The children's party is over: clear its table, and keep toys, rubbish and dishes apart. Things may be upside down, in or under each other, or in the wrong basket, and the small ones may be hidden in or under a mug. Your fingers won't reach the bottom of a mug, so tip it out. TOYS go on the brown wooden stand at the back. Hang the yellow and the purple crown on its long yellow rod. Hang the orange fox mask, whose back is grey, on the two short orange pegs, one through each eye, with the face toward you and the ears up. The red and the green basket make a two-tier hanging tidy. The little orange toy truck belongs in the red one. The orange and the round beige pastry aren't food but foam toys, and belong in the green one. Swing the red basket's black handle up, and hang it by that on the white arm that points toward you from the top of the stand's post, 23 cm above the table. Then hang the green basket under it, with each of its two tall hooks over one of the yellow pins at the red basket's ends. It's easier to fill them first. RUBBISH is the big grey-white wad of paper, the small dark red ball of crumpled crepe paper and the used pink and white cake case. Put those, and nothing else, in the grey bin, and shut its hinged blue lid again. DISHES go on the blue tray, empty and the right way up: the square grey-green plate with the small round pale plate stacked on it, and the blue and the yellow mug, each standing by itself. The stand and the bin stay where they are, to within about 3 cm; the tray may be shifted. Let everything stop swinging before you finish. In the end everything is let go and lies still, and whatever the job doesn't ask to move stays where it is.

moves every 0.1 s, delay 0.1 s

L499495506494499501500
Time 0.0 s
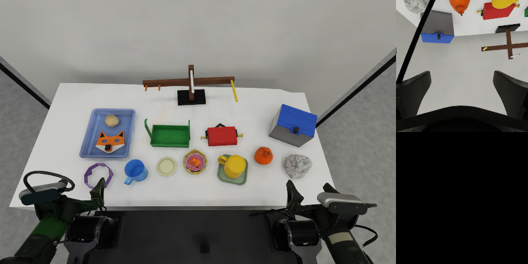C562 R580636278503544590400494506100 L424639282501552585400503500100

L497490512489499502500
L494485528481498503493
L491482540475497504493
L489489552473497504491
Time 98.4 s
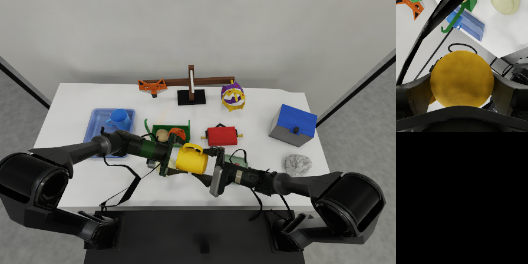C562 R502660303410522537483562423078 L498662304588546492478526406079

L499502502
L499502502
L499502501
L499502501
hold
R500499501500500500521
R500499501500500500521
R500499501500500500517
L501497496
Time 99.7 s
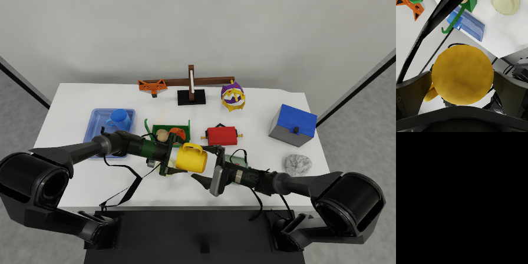C562 R502660303410522537483561423097 L497663305587548494478528406079

R526494489 L501497498
R536494482 L501498499
R540496477
R527498482
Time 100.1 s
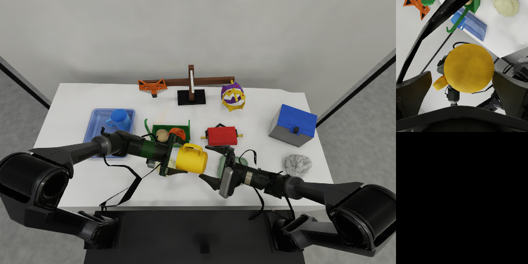C562 R512656301410520539481563425097 L497663305588547493478527406079

R512501488
R504503493
R502503496
R501503496
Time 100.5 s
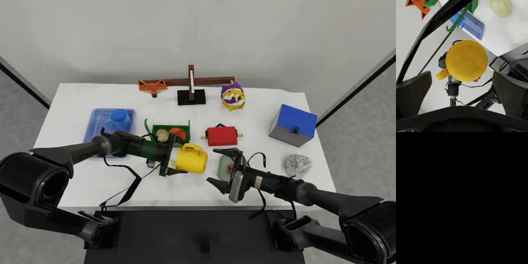C562 R515656298410521538483563424097 L497663305588547493478527406079

R501504496
R501503496
R501502498
hold
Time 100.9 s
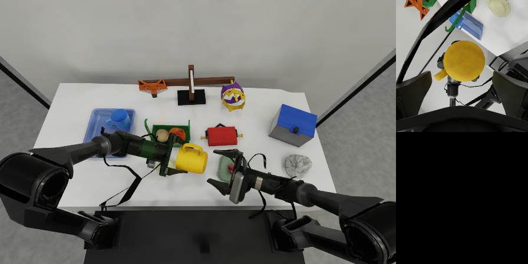C562 R515657297410521537483562424097 L497662305588547493478527406079

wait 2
R506499510501505499500 L495495509504504503490
R513497521501511498500 L491489518509507506490
R527494537502520496500 L480483532514511512490
R539493550502527495500 L469480541517514517490
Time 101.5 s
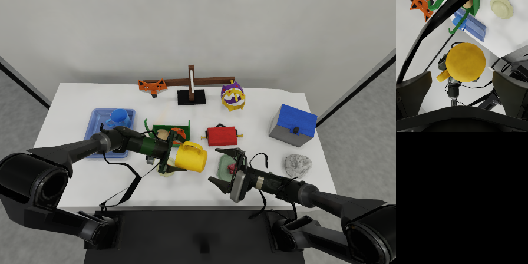C562 R519655302413521545477563426097 L496660309585552491470533410079

R549490556502531495500 L461485545515512521490
R555487557502533496500 L457492546513508523490
R561485552501534498500 L452499552512501524490
R565484546500534499500 L449502559513496525490
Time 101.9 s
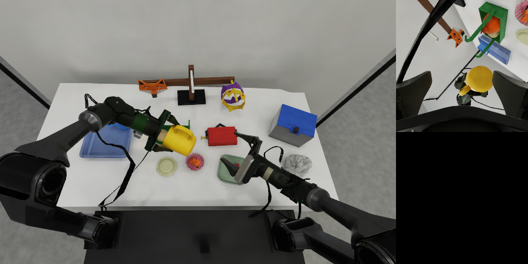C562 R533653316432524569459566437097 L485655323572569492454539420079

R569483538500534499500 L445501563514492525490
R572482532499534500500 L442500565514490525490
R574482523498534502500 L439498564513489525490
R575482517497534504500 L437496564513488524490
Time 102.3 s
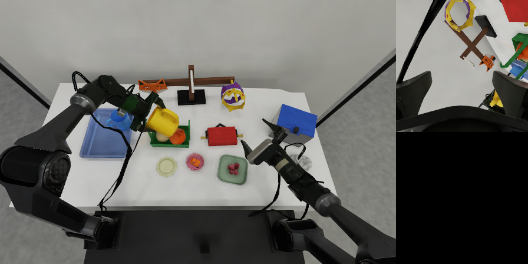C562 R558647328467524591435565459097 L466654344549587509448537423079

R575483507496534507500 L434494560512486524490
R575484500495534509500 L431492558512485523490
R572485490494533512500 L428492554512484523490
R570486483494533516500 L425491552511484523490
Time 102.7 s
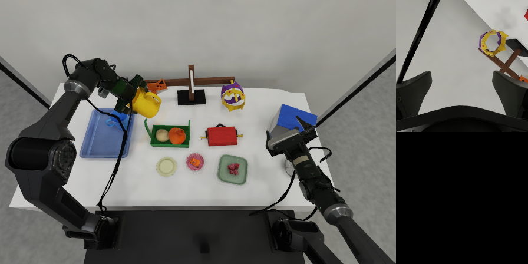C562 R579643329497527596421558482097 L448652360527594523449534421079

R565487474496533519500 L421493546510483524490
R561487467497533521500 L419494541509482525490
R555488460499533522500 L416501532506481525490
R551489455500534522500 L415505526504481525490
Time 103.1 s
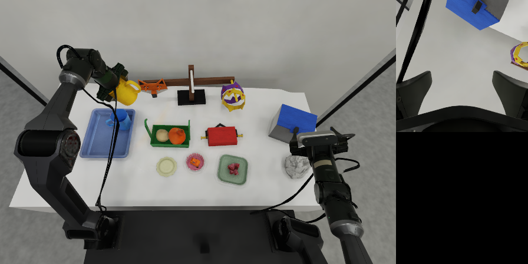C562 R603639319531534589409539517097 L422652374494594533456527414079

R542490450501533523500 L419515514500483524490
R535491447503532524500 L424523504496485523490
R521493451504528523500 L437530495493488519490
R510495456505523522500 L448534490491491516490
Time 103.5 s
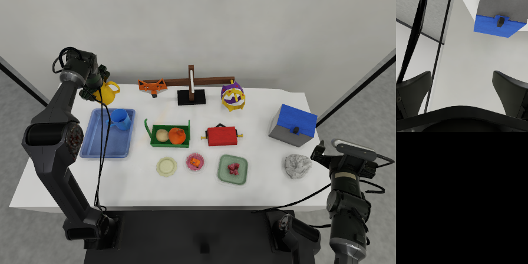C562 R615637304551541576414518548097 L401658376469591526465515407079

R501496467505516518500 L463540492492496512490
R496496476504512515500 L473545496494500509490
R495496487503505509500 L481551503497503507490
R496496494501502504500 L484555509499504505490
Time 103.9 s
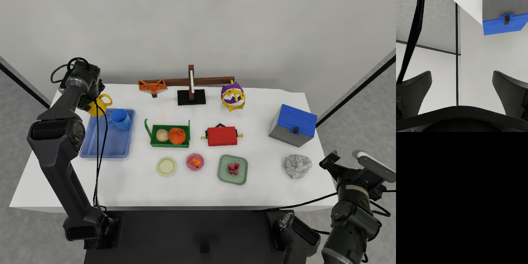C562 R616636292557548567425498566097 L390675371458590513468499405079

R498496499 L487553511501504504490
R498495501 L489549510502503504490
R498495500 L491541509503502503490
R498495501 L495548503500502502490
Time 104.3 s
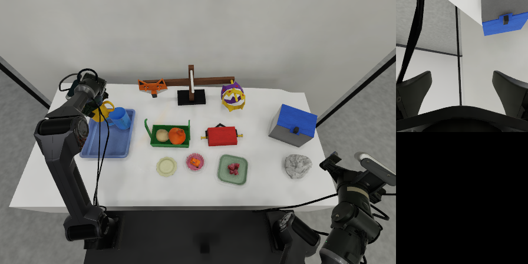C562 R616636292557548567426496567097 L388685374455588517467501406079

R499496500 L497546498497502501490
R499497500 L500538497497502500490
L499517503
L498505508503502501490
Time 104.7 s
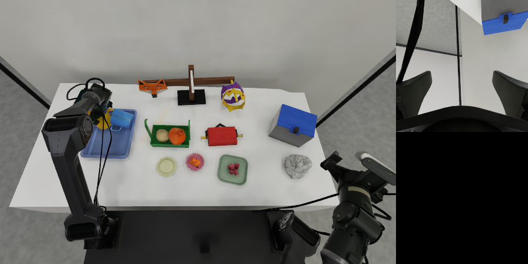C562 R615635292557548567425496567097 L387698371455588513467496406079

L498505507502502501515
L498505506502502501515
L498505506502502501512
L498504507502502501500
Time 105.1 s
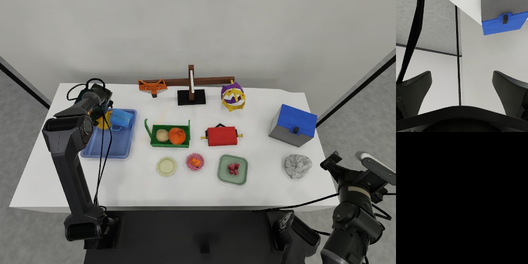C562 R615635292557548567425496566097 L387699372455588513466497406092

L498503505
L498501503
L498499502
L498499501
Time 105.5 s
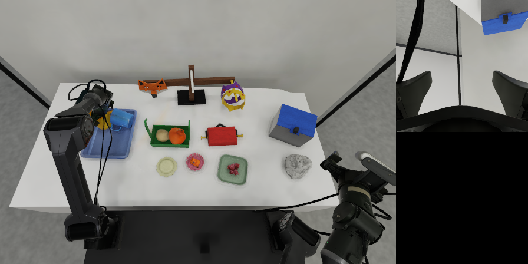C562 R615635292557548567425496566097 L387700373455588515465498406092

hold
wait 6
R500502511504499505495 L504493499
R500504521507499510495 L508486498
R500510539514501519484 L512477496
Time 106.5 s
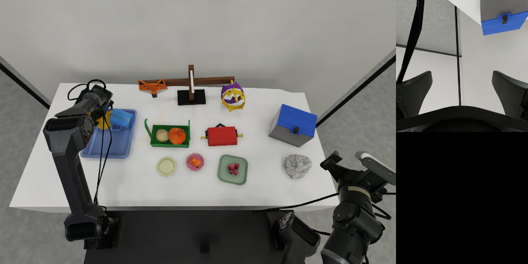C562 R615636294554549568425492566094 L387699373454588516465498406092

R501514552518504526486 L516471494
R502521558521509532480 L513465487499501499500
R502528557520511535486 L509461482499502498500
R499534553518513535480 L496454473500504497500
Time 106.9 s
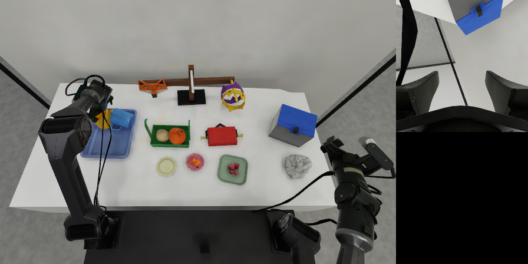C562 R615640310544550575435461565071 L390690372454587518465501407092

R496539550516514535486 L485449466500506497500
R492544546515515535481 L477446458501507498500
R490548543514516535486 L474445453503508498500
R487550537513516534493 L478446449505509499500
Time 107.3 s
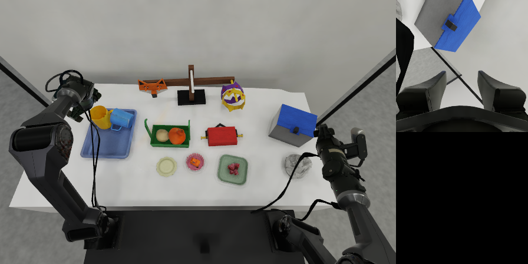C562 R613653327535554577467430564046 L384672362458588522460503409092

R485551533511516532500 L482448447506510500500
R487549523509516527500 L487451444507510502500
R490546515507516522500 L490454441507510504500
R495537507505515516500 L495459438508510507500
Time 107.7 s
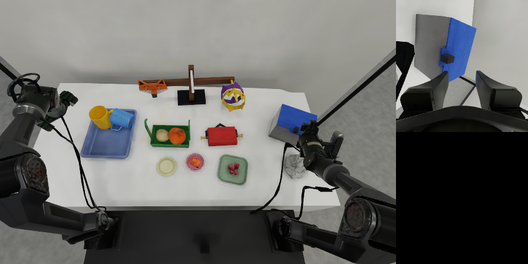C562 R608670339529556577508418557043 L376651341459585533451510414092

R498531502503512512500 L499463437508510508500
R501519498501508506500 L504468436508510511500
R501512496500505503500 L508472435508510513500
R502507495 L513479436508509517500
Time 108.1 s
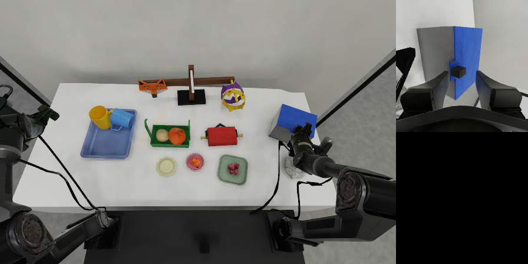C562 R607676341531557576521417553043 L376639319454576545441512420092

R502506494 L515485438507508519500
R502506494 L517493448506507519500
R502506495 L516497456505506519500
R501506495 L514500469504504516500
